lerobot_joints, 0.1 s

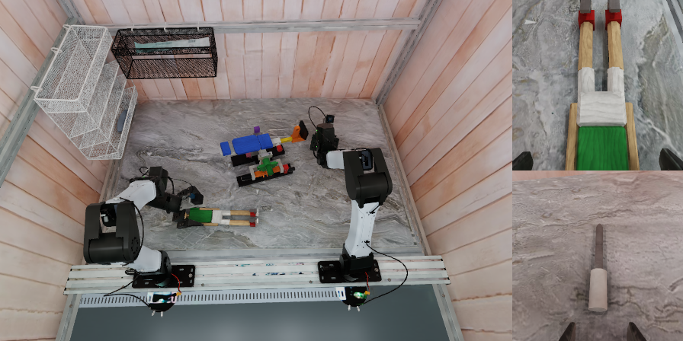R joints 6 119 63 19 17 11, 527 -292 31, 79 -20 -58, -24 -97 2, 37. L joints 3 86 40 -49 48 99, 205 188 54, -3 -75 -67, -100 6 -2, 92. Camera -148 -5 966, 49 0 -87, -2 -100 -1
{"right_j1.pos": 6.3, "right_j2.pos": 119.1, "right_j3.pos": 63.4, "right_j4.pos": 19.4, "right_j5.pos": 17.1, "right_j6.pos": 11.3, "right_grip.pos": 41, "left_j1.pos": 2.8, "left_j2.pos": 86.1, "left_j3.pos": 40.2, "left_j4.pos": -49.0, "left_j5.pos": 48.4, "left_j6.pos": 98.9, "left_grip.pos": 100}

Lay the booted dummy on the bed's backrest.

{"right_j1.pos": 6.3, "right_j2.pos": 119.3, "right_j3.pos": 63.7, "right_j4.pos": 21.2, "right_j5.pos": 16.7, "right_j6.pos": 11.9, "right_grip.pos": 41, "left_j1.pos": 2.8, "left_j2.pos": 85.6, "left_j3.pos": 39.8, "left_j4.pos": -49.9, "left_j5.pos": 48.4, "left_j6.pos": 98.9, "left_grip.pos": 100}
